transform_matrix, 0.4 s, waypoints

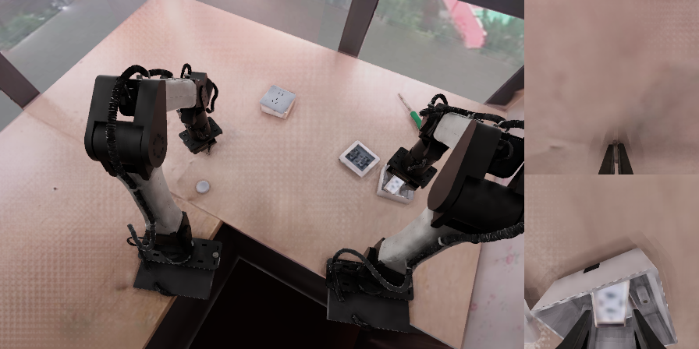R 262 -309 30, -3 0 -100, -58 -82 2, 37. L 297 237 13, 0 0 -100, 72 -70 0, 4. Camera -114 6 733, 44 7 -90, 15 -99 0
right matrix: 0.816 -0.577 -0.034 0.262 -0.577 -0.817 0.001 -0.309 -0.029 0.019 -0.999 0.030; gripper: 0.037
left matrix: 0.695 0.719 0.000 0.297 0.719 -0.695 0.000 0.237 0.000 0.000 -1.000 0.013; gripper: 0.004

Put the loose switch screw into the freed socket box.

right matrix: 0.817 -0.577 -0.013 0.266 -0.577 -0.817 -0.004 -0.311 -0.009 0.011 -1.000 0.064; gripper: 0.036
left matrix: 0.692 0.722 -0.007 0.297 0.722 -0.692 0.001 0.237 -0.004 -0.005 -1.000 0.013; gripper: 0.000
